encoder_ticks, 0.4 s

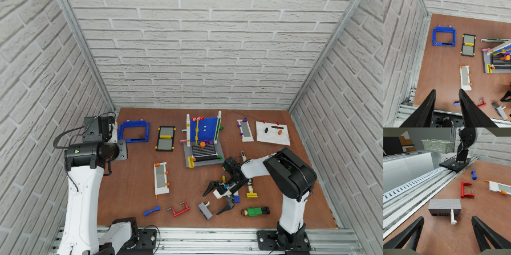R joints 34 112 46 -29 -69 -96, 134 -26 44, -54 76 -36, 81 58 2, 87. L joints 8 63 78 -72 -1 0, 248 340 291, 55 8 -83, 14 -99 0, 40. Camera -121 68 897, 62 0 -78, 1 -100 1
2437,3323,2577,1720,1265,951,87,2137,2764,2939,1227,2041,2044,40

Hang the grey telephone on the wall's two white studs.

2435,3326,2577,1701,1258,946,88,2137,2764,2939,1227,2041,2044,40
